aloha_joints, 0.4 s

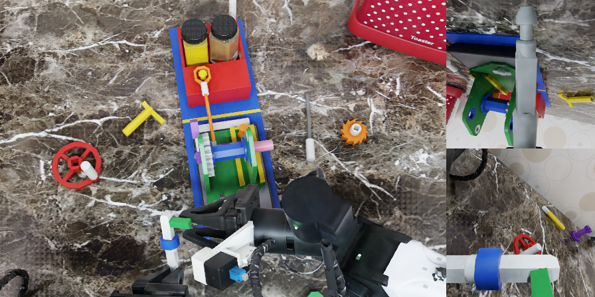R joints 56 71 29 24 -25 -52, 151 44 174, 13 95 -29, 75 9 66, 26. L joints -97 71 50 -58 -44 86, 87 71 140, 66 -21 -72, 7 97 -22, 11. Camera 1 -2 853, 36 1 -93, 0 -100 -1
[-1.695, 1.245, 0.866, -1.008, -0.772, 1.505, 0.12, 0.978, 1.241, 0.509, 0.411, -0.430, -0.909, 0.28]

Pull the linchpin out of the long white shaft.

[-1.694, 1.242, 0.865, -1.009, -0.767, 1.511, 0.00, 0.993, 1.235, 0.529, 0.435, -0.427, -0.911, 0.27]
